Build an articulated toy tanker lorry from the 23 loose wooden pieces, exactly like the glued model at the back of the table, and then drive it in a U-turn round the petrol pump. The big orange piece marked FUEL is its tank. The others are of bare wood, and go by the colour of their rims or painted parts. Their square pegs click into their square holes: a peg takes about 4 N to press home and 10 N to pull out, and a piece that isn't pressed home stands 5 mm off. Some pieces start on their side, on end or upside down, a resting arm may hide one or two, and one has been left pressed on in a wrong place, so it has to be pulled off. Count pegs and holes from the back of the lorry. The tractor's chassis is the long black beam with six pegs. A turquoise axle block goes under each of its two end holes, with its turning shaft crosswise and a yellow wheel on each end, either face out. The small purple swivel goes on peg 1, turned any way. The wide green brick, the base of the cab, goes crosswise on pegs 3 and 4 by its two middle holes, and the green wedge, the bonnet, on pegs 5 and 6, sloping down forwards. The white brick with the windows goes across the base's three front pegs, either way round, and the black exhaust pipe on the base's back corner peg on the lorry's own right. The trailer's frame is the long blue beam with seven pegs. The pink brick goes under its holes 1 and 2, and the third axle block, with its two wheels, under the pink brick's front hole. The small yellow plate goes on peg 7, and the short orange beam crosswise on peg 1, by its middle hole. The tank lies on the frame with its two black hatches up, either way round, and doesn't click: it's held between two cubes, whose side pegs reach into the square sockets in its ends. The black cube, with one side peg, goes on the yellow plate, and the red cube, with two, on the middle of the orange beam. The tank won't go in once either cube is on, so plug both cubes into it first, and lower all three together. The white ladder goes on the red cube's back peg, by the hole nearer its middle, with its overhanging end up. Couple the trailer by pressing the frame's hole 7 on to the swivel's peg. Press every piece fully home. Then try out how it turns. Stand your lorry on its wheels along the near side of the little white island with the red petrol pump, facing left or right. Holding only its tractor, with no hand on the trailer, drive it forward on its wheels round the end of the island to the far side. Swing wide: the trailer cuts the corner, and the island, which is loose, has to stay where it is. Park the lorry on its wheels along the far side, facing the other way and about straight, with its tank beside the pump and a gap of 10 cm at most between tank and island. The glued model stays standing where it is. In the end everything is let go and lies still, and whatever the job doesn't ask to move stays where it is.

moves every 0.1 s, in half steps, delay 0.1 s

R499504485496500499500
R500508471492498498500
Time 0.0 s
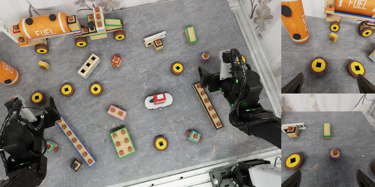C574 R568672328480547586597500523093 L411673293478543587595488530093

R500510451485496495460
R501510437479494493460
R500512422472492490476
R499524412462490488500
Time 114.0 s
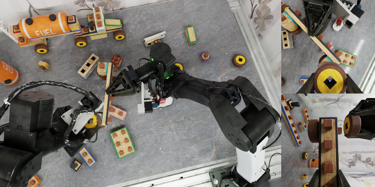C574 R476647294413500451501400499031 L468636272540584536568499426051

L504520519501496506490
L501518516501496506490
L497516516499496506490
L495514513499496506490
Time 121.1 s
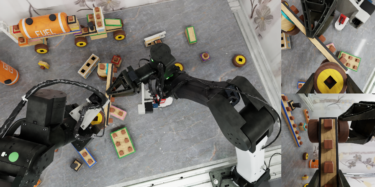C574 R476648294413500450501400499031 L469643274538585535568499427051

R499482504 L494502499495498505490
R499486504500502502490 L496496501495498503490
R497490503 L497492503498498502490
R499496504498502500490 L497486505500498502490
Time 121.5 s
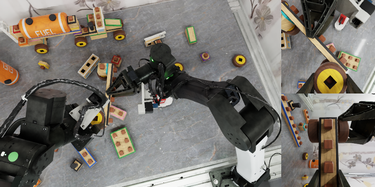C574 R476648294413500450501400499031 L469643274538586535568499427051

R499498504 L497490503
R497498503 L500492502
R499498504 L497492503
R499498504 L497492503
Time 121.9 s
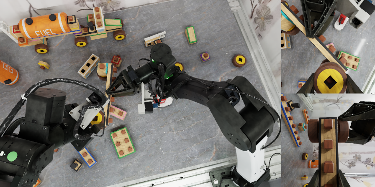C574 R476647294413499450501400499031 L469642274538586535568499427051

R499498504 L497492503
R499498504 L497492503
R499498504 L497492503
R499498504 L497494503
R499498504 L497494503
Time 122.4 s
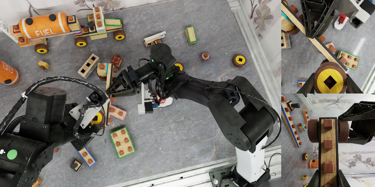C574 R476647293413499450501400500031 L469642274538586533568498427051

R499498504 L497494503
R499498504 L497494503
R499498504 L499494504
R499498504 L499494504
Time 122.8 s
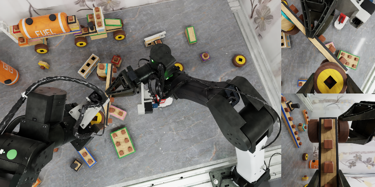C574 R476647293413499450501400500031 L469642274537587533569498427051

L499494504
L499496504
L502496502
L502496502
L502496502
L502496502
hold
L502496502
L502496502
L502496502
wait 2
L502498502502502498515
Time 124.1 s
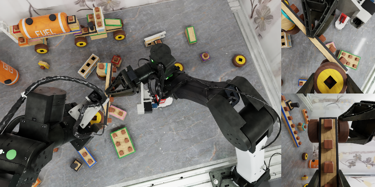C574 R476647294413499450501400500031 L469642274537587534569499428051

L502498502502502498515
L502498502502502498514
hold
R503500497
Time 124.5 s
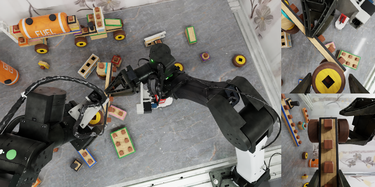C574 R476647294413499451501400500031 L469642274537587534569499428064

R503498497
R503498497 L500490498
R503500497 L497484495
R503500497 L492472490
L487468485
L481470482
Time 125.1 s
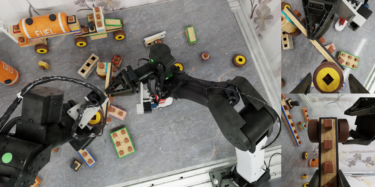C574 R476647294413499451501400500031 L469639274538585536568500427064

L482476480
L486490481492500500500
L491500484492500500500
L493506486492500500500
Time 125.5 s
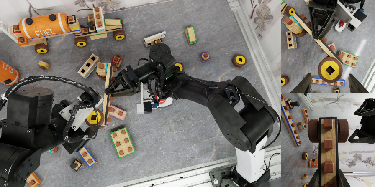C574 R476647294413499451501400500031 L467634273538585537568501427064

L494506489494500501500
L494506490
L493504492
L495504495
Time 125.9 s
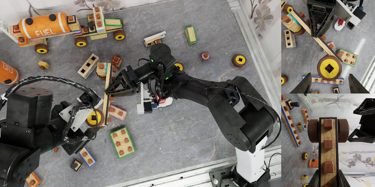C574 R476647294413499451501400500031 L467634272538586535568500427064

L497504495
hold
hold
hold
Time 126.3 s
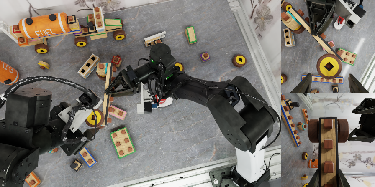C574 R476647294413499451501400500031 L466634272538586534568499427064

hold
L493488496500498500500
L485474495500494502500
L462462504500488502500
L444456514500484502500
L425476525498480502507
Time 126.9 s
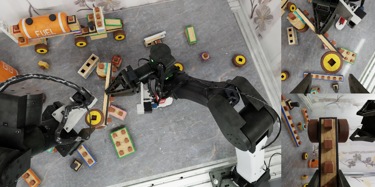C574 R476647294413499451501400500031 L463630272536586537571500430064

L422498530494478501507
L428518532491480502500
L431528534491480502500
L430528538494478501500
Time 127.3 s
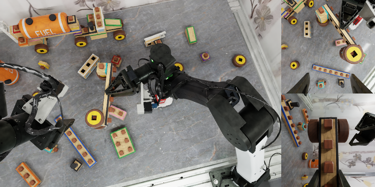C574 R476647294413499451501400500031 L449627276530586541581500441071

L428530542496474501500
L426536548498472500500
L426540551500470500500
L430544548500468502500
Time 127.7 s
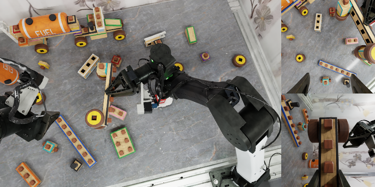C574 R476647294413499451501400500031 L438630281525587543588499452071

L431558546498466502500
L429568544498464502500
L430568542498464502500
L430572542499462504500
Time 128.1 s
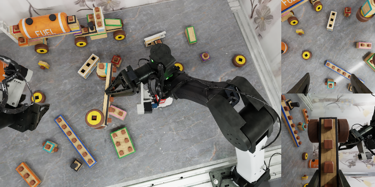C574 R476647294413499451501400500031 L428636286518587547594498467071

L429574544499460504500
L432574541499462504500
L432580541499462504500
L434584539501462504500
